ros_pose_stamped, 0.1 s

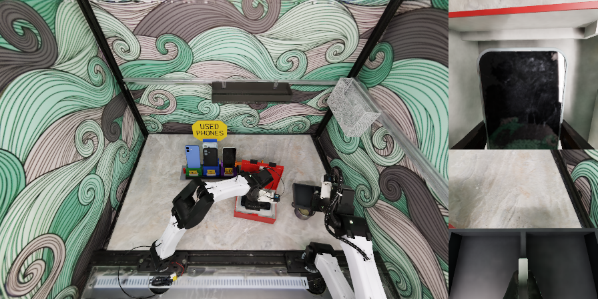R 220 -339 172, 70 -12 -70, -17 -99 1, 8. L 254 -99 46, 12 -27 -96, -97 16 -16, 74. Camera -120 60 894, 64 0 -77, 0 -100 1
right_pose: {position: {x: 0.2199, y: -0.3392, z: 0.1725}, orientation: {x: 0.920, y: -0.076, z: 0.383, w: 0.035}}
right_gripper: {position: 0.0080}
left_pose: {position: {x: 0.2545, y: -0.0992, z: 0.0463}, orientation: {x: 0.632, y: -0.761, z: 0.141, w: 0.041}}
left_gripper: {position: 0.0735}

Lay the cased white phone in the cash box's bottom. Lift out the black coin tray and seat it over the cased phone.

right_pose: {position: {x: 0.2200, y: -0.3392, z: 0.1725}, orientation: {x: 0.919, y: -0.076, z: 0.384, w: 0.035}}
right_gripper: {position: 0.0000}
left_pose: {position: {x: 0.2517, y: -0.0980, z: 0.0248}, orientation: {x: 0.628, y: -0.768, z: 0.120, w: 0.043}}
left_gripper: {position: 0.0325}
